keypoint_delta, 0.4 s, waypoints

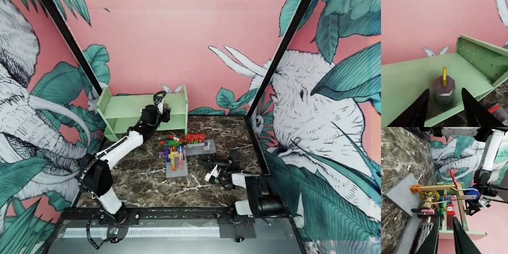R 67 725 349, -99 5 15, -3 -99 11, 21. L -140 586 613, 24 25 94, 97 -2 -24, 58. Camera 891, 2 77 63, 100 -2 0

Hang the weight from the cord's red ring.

R500500500500504499500496500 L502503513503497500495496502
